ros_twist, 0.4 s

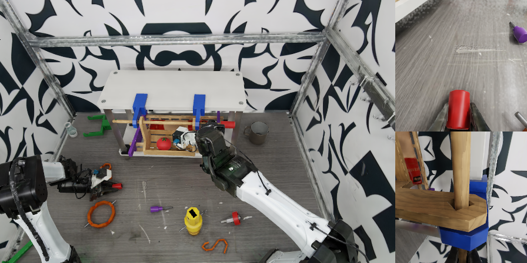R 375 -127 335, 97 -4 -25, 25 -2 97, 9. L 322 254 16, 20 -84 -50, -97 -23 -1, 24. Camera -110 -83 889, 63 0 -77, -1 -100 -1

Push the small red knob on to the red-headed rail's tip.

right_twist: {linear: {x: 0.000, y: 0.000, z: 0.000}, angular: {x: 0.00, y: 0.00, z: 0.00}}
right_gripper: {position: 0.000}
left_twist: {linear: {x: 0.006, y: -0.018, z: 0.074}, angular: {x: 0.02, y: -0.07, z: 0.01}}
left_gripper: {position: 0.000}
